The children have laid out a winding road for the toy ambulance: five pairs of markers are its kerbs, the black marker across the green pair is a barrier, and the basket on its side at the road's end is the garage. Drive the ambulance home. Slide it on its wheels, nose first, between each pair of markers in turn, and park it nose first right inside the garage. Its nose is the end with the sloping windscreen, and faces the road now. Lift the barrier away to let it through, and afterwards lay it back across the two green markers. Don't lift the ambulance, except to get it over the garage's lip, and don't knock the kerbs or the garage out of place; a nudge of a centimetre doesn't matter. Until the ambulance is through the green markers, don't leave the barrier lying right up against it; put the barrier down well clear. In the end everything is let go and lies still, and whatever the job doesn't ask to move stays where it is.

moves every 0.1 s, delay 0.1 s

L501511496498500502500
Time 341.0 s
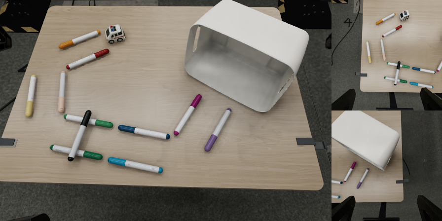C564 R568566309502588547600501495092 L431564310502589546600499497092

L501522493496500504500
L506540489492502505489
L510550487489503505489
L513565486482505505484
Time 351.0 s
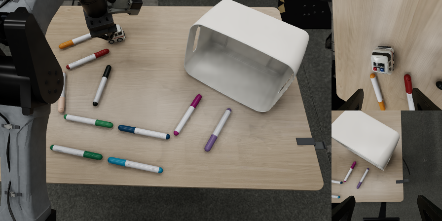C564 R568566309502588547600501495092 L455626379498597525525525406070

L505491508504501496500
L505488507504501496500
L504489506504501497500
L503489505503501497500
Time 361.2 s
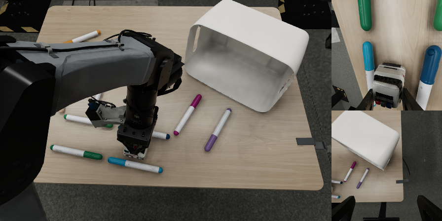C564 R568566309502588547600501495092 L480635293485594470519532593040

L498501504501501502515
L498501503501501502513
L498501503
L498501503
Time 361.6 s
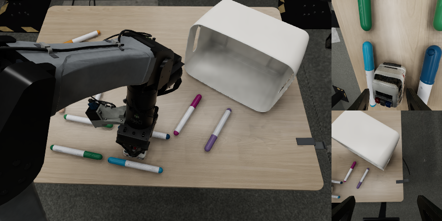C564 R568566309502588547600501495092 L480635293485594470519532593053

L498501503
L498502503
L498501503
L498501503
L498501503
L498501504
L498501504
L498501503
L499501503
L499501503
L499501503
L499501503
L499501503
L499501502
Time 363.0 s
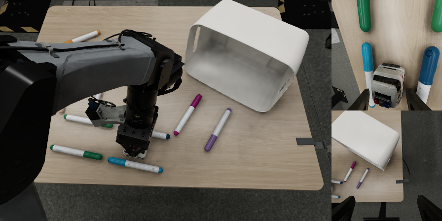C564 R568566309502588547600501495092 L480635294484594471519532593053

hold
hold
hold
L503487505500504497500
L507474510500508495500
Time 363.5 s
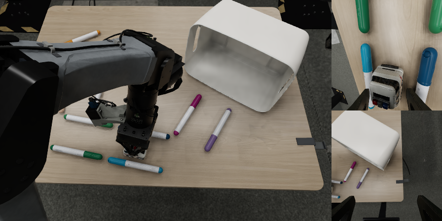C564 R568566309502588547600501495092 L480635294483594471520532593053

L510467508496528481511
L511466504493546468511
L506474495492560458505
L504480491494566451500
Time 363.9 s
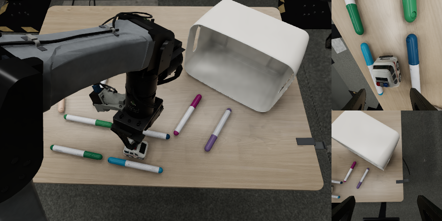C564 R568566309502588547600501495092 L482627296493595468555530578063

L504483489500569448500
L504485487504569447500
L506484489511568446500
L506482490517566444500
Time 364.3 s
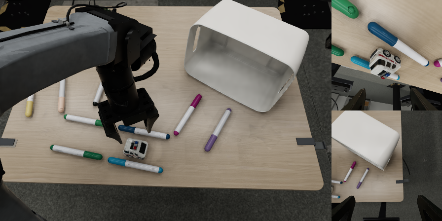C564 R568566309502588547600501495092 L481623295518592465596492527063

L506482490524564443500
L506481491529562442500
L506481491537560443500
L506482492543557443500
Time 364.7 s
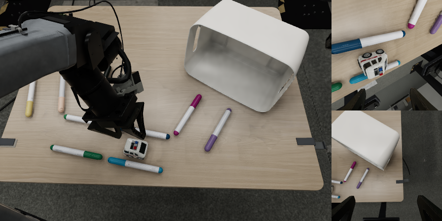C564 R568566309502588547600501495092 L479621294545583466576445467063

L504488492547553444500
L504494493550549445500
L503498495555545447500
L503500496559542449500
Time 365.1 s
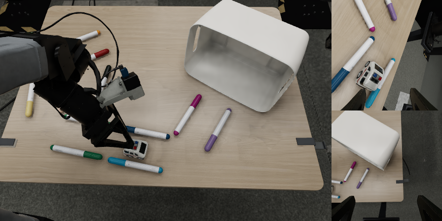C564 R568566309502588547600501495092 L477621293567568470520445419063

L502503497555534456500
L501504497551527461500
L501504498535515472500
L501503498520507481500
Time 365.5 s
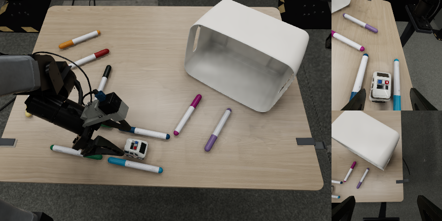C564 R568566309502588547600501495092 L476625293581554475480486403063

L502497501512503489500
L503493504508501493500
L504492503506500495500
L504492503504499495500
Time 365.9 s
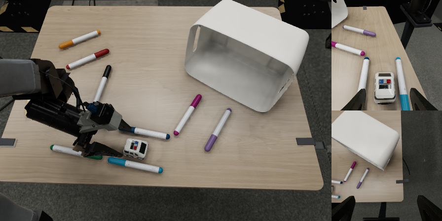C564 R568566309502588547600501495092 L475626293582552476475494403063

L503492503504499495500
L504492503503499495500
L504492503503499495500
L504492504503498495500
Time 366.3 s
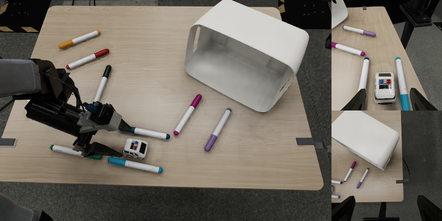C564 R568566309502588547600501495092 L475626293582552476474495403063

L503492504503498495500
L504492503503498495500
L504492503503498495500
L504492503503498495500
L504492503503498495500
L504492503503498495500
L503493503502499496500
L502494501502499497500
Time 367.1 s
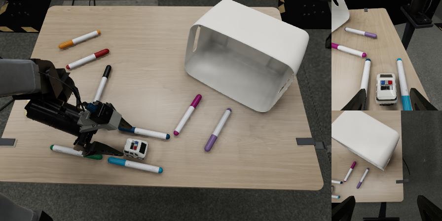C564 R568566309502588547600501495092 L476625293584550477475497403063

L501496501
L500496500
L500497500
L500497500
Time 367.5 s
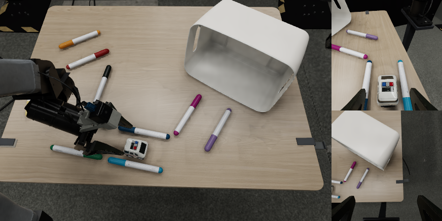C564 R568566309502588547600501495092 L476625294584549478476498403063

L500497500
L500497500
L500497500
L500498500
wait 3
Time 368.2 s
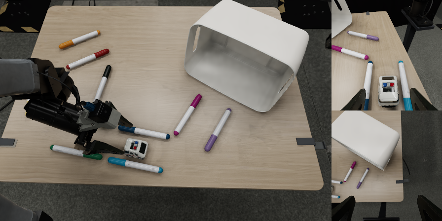C564 R568566309502588547600501495092 L477624294584549478476499403063

L503505495496498499500
L507511491492497498500
L508519490491496498500
L507525491491496499500
L505527491491498500494
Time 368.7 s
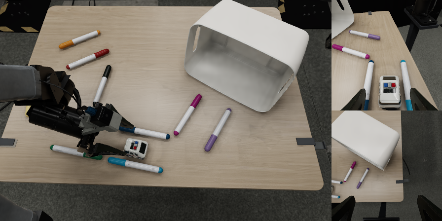C564 R568566309502588547600501495092 L477629294586548482479502402063

L504526490491499500494
L503521491492500500493
L503517491493500500495
L501511495496501502500
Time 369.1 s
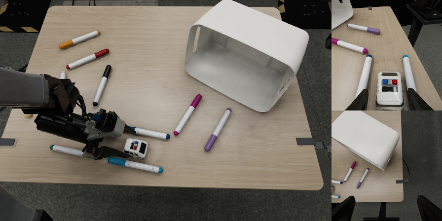C564 R568566309502588547600501495092 L478634294586547482480500402054

L498507498499502503500
L498506498499502503460
L499506498498502503460
L499505498498502502462
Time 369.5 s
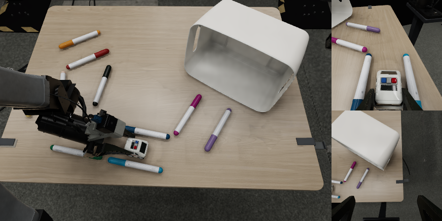C564 R568566309502588547600501495092 L478635294586547482480500402039

L499505498498501502462
L499506499499501502462
L500505499498501502490
L500505498498502502490
L500505498498502502490
L500506499498501502490
L500506499498501502490
L499505499498501502490
L499505499498501502490
L500505499498501502490
L500505498498502502490
L500505498498501502490
L500506499498501502490
L500505499498501502490
L500505499498501502490
L506500495494498500490
L512494491490495498490
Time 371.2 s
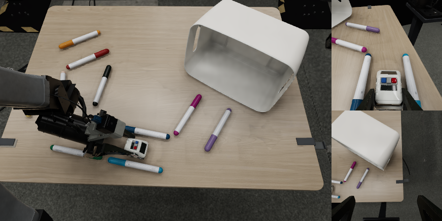C564 R568566309502588547600501495092 L478635294586547482480500402039

L519495487487493498490
L523497486485493500490
L526499486484492501490
L527501486484492502490
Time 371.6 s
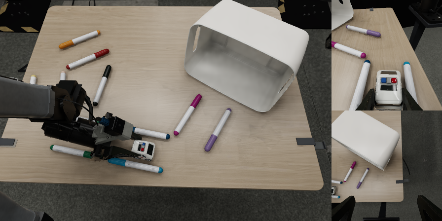C564 R568566309502588547600501495092 L484634292587547486484500401039

L524505487484490505490
L520510488485489507490
L516512491485486508490
L513513492484483508490
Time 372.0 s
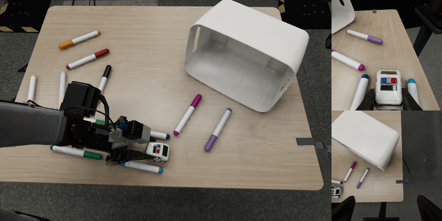C564 R568566309502588547600501495092 L492635291588548492491501400039

L510513496485478508490
L508515498486474508490
L506515503488469507490
L503515507489465507490
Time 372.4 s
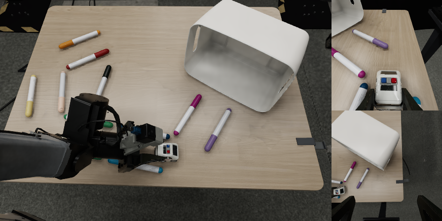C564 R568566309502588547600501495092 L498634290587548508508502400039

L500518510489462507490
L497521513491459507490
L495518516493457505490
L493516518494456504490
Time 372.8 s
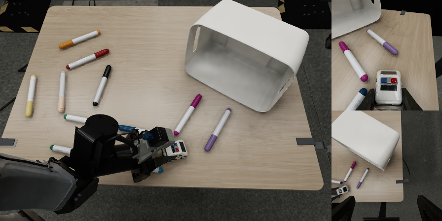C564 R568566309502588547600501495092 L503634291582548531535502406039

L498506524497456501490
L504497530500456498490
L505497531501457498490
L506497530501458498490
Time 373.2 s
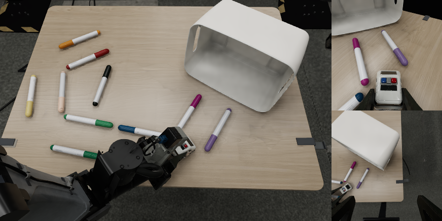C564 R568566309502588547600501495092 L508634294569548555562501421039

L510500529500462498490
L515499529501467498490
L517500536501475499490
L516502540501482500490
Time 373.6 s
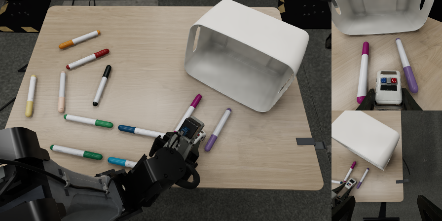C564 R568566309502588547600501495092 L516634301552549570580501440039

L520503540501492501490
L522504539500498503490
L521505538
L521504537501499502490
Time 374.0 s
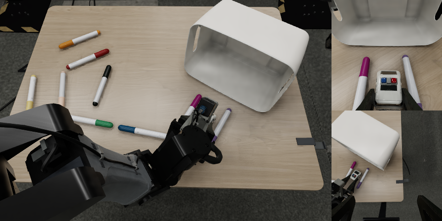C564 R568566309502588547600501495092 L524634312549550572582501443039

L516491532502498500490
L512478526503497499490
L508478520503497499490
L507479517503497498490
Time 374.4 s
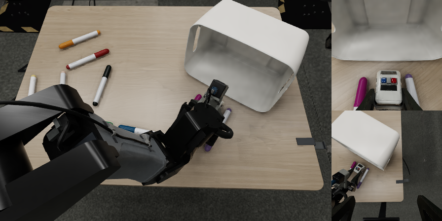C564 R568566309502588547600501495092 L528632320548550572582501443039

L502489511502496499490
L498499506502495501490
L497500505502495501490
L497500505502495501490
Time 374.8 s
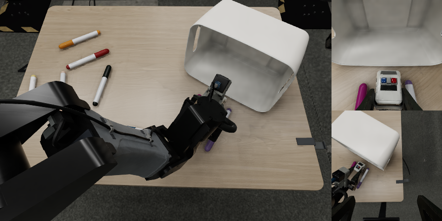C564 R568566309502588547600501495092 L529631321548550572582501443039

L497500505502496501490
L497500505502496501490
L498500505501496501490
L498500504501496500490
L499500504501497500490
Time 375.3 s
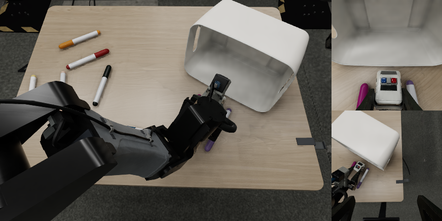C564 R568566309502588547600501495092 L528631321547550572583502444039

L499500504501497500490
L499500504501497500490
L499500504501497500490
L499500504501497500490
L499500504501497500490
L500500504501497500490
L501500503
L501501502
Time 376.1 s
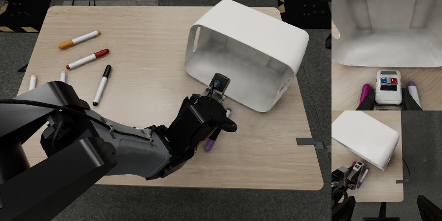C564 R568566309502588547600501495092 L528630322546549574584503446039

L500503501
L500503500
L501504500
L505506505499502501490
L509508509499504502490
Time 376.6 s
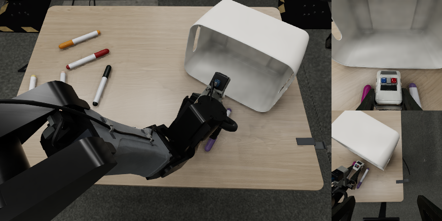C564 R568566309502588547600501495092 L528630323545549574584503446039

L515508516498506502490
L516507521498507502490
L518507525499506501490
L519507526499506501490
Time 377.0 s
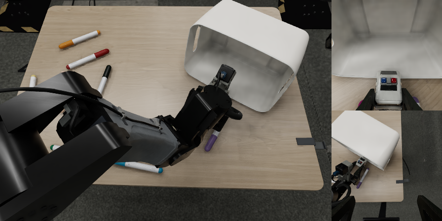C564 R568566309502588547600501495092 L533630330548549573583502444039

L518511525499505502490
L517513526499504502490
L515514523499504502490
L513515521498503502490
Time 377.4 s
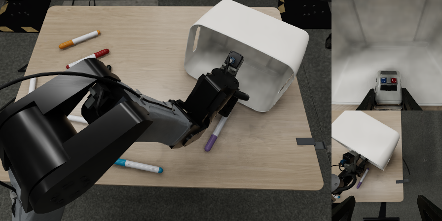C564 R568566309502588547600501495092 L539632339549549572582503443039

L511513517498503502490
L509512514498502502490
L506513510498502502490
L504513508498502502490
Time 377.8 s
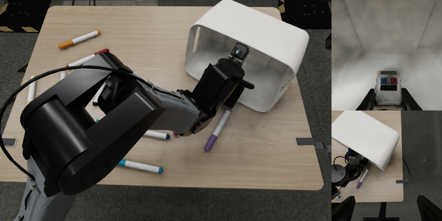C564 R568566309502588547600501495092 L543633344549549572582503443039

L501508504499501501490
L499503500499499501490
L499504499499499501522
L499504499499500500522
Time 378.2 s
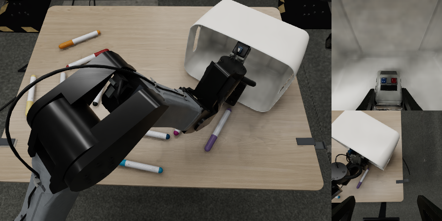C564 R568566309502588547600501495092 L543633345549549572582503443040

L499504499499500501519
L499504499
L499504499
L499504499
L499504499
L499503499
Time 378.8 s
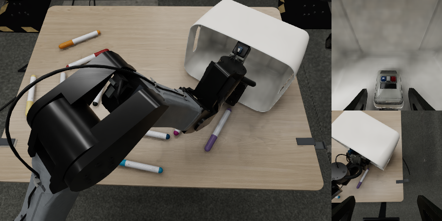C564 R568566309502588547600501495092 L543633345549549572582503443059

L500503499
L500502499
L500503499
L500503499
L500503499
L500503499
L500502499
L500502499
L500502499
L500502499
L500502499
L493497490500499499500
L486491480500497498500
L472488465500497498500
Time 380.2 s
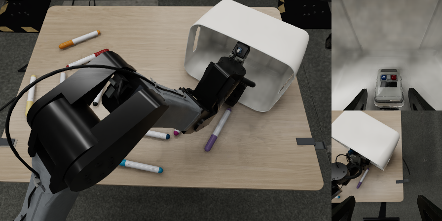C564 R568566309502588547600501495092 L540636343547551572583503444059

L467474455502497497500
L466460447503500496500
L466456444502501496500
L460456457498505497500
